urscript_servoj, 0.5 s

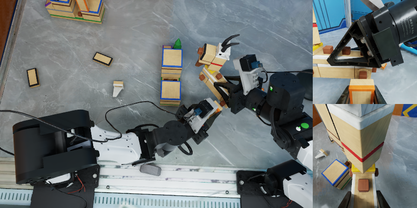R joints 22 52 24 -2 -18 2, 260 -137 146, 64 60 -48, 60 -78 -18, 32. L joints -74 101 35 55 -22 -6, 185 -112 129, 61 -78 -18, -79 -62 2, 31. Camera -30 42 792, 32 0 -95, 4 -100 1
servoj([0.3920, 0.9066, 0.4152, -0.0320, -0.3222, 0.0345]) # right
rq_move(170) # right
servoj([-1.2997, 1.7668, 0.6083, 0.9659, -0.3785, -0.0962]) # left
rq_move(171) # left

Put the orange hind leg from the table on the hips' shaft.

rq_move(255) # right
servoj([-1.2852, 1.8051, 0.6541, 0.9501, -0.3568, -0.0882]) # left
rq_move(255) # left
